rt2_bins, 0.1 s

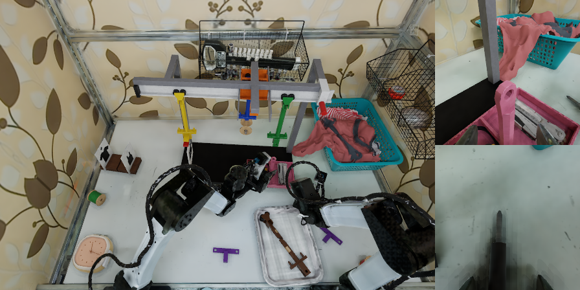R 320 -275 16, 61 -34 -72, -47 -88 1, 51. L 410 -123 88, 62 -77 -16, -78 -63 0, 51. Camera -115 49 881, 62 2 -78, 0 -100 -2

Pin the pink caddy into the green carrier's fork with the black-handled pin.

0 127 126 127 127 128 127 119 129 126 126 128 128 128 120
